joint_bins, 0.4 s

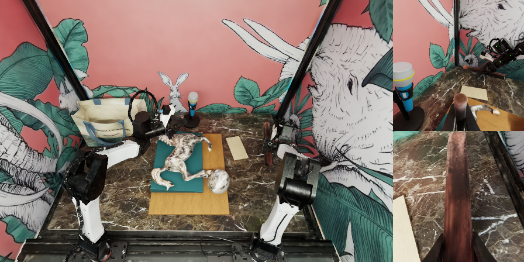R joints -18 110 70 -10 -11 1, 473 -432 74, 65 -3 -76, -22 -97 -14, 31. L joints -20 113 74 37 43 1, 469 -4 250, 42 -90 -3, -91 -43 1, 9. Camera -123 -61 900, 64 0 -77, 1 -100 1

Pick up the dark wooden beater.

137 112 124 117 101 154 0 128 128 128 128 128 128 0
